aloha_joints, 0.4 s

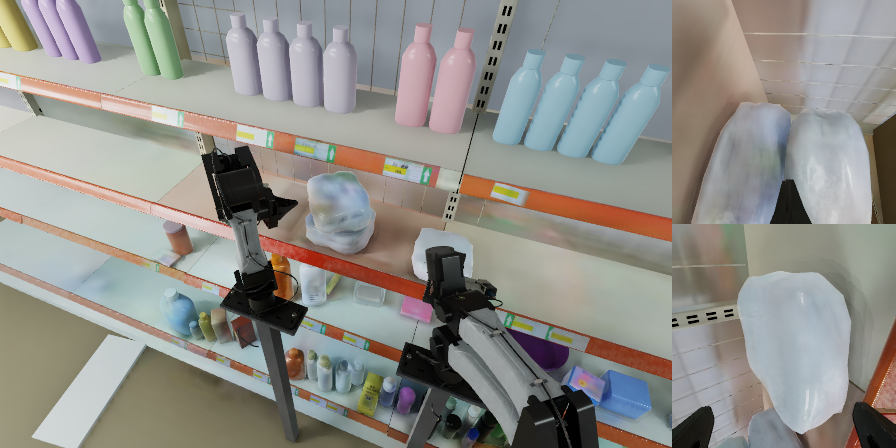R joints 38 22 8 -21 28 109, 215 -165 84, 86 7 -51, -51 -2 -86, 91. L joints 45 87 24 10 78 -40, 285 281 100, 78 -61 -17, 15 -8 99, 0. Camera -435 -141 811, 67 27 -69, 38 -93 0
[0.784, 1.516, 0.427, 0.171, 1.363, -0.690, 0.00, 0.656, 0.387, 0.144, -0.365, 0.483, 1.907, 0.98]

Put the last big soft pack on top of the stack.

[0.784, 1.516, 0.427, 0.171, 1.363, -0.690, 0.00, 0.482, 0.697, 0.098, 0.009, 0.306, 1.774, 0.98]
